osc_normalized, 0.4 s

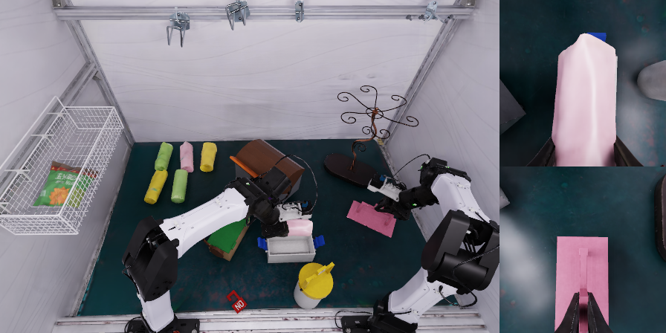R 325 -370 128, 27 42 -87, 85 -53 1, 8. L 247 -42 152, 7 -47 -88, -100 -5 -5, 43. Camera -133 63 875, 65 -1 -76, -2 -100 0

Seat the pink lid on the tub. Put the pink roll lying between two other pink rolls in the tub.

[0.000, 0.000, 0.000, 0.000, -0.004, 0.003, 1.00, -0.008, -0.036, -0.061, 0.014, 0.015, -0.009, 0.44]
